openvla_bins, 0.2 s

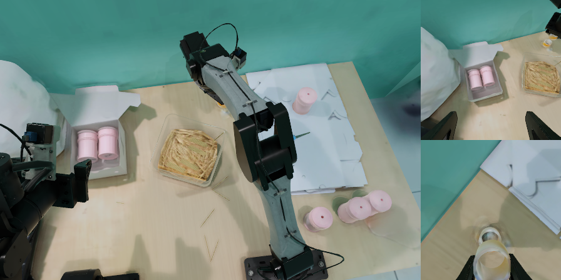R 38 -143 900, 28 7 96, 74 61 -26, 37. L -274 43 584, 4 -44 90, 99 12 2, 81. Camera 849, 0 -40 -92

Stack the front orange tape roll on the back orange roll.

128 128 128 128 128 128 89 128 128 128 128 128 128 226
